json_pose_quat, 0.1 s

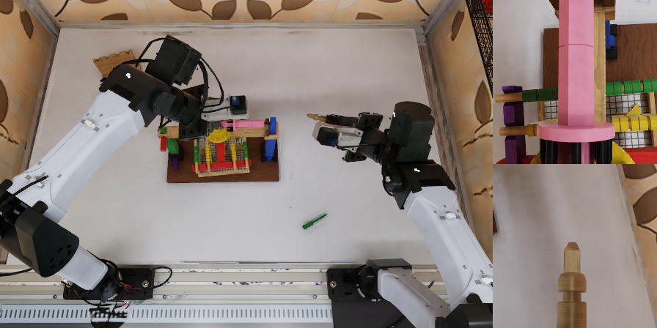R 335 -208 188, 67 54 -51, 70 -22 68, 22. L 327 44 203, 15 -50 -85, -99 -2 -16, 16. Camera 7 -18 856, 33 0 -94, 0 -100 0
{"right": {"position": [0.335, -0.208, 0.188], "rotation": [0.061, 0.607, 0.623, 0.490], "gripper": 0.022}, "left": {"position": [0.327, 0.044, 0.203], "rotation": [0.127, 0.673, -0.689, 0.238], "gripper": 0.016}}

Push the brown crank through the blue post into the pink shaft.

{"right": {"position": [0.330, -0.177, 0.213], "rotation": [0.058, 0.489, 0.689, 0.532], "gripper": 0.000}, "left": {"gripper": 0.000}}
